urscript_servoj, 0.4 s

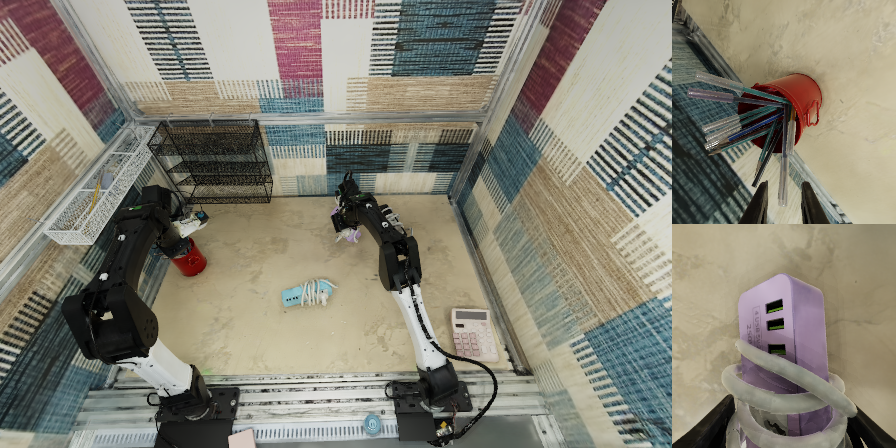R joints 20 152 142 -53 0 -2, 578 -105 37, 40 15 -90, 35 -94 0, 73. L joints 11 98 91 -61 -11 58, 384 416 193, 32 27 -91, -63 -66 -41, 23. Camera -113 -55 890, 63 -1 -78, -3 -100 -1
servoj([0.3429, 2.6591, 2.4821, -0.9335, -0.0061, -0.0285]) # right
rq_move(55) # right
servoj([0.1929, 1.7081, 1.5848, -1.0584, -0.1973, 1.0121]) # left
rq_move(191) # left

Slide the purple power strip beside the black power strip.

servoj([0.3411, 2.6717, 2.4757, -0.9003, -0.0130, -0.0239]) # right
rq_move(165) # right
servoj([0.1910, 1.7461, 1.5707, -1.0622, -0.1819, 1.0280]) # left
rq_move(194) # left
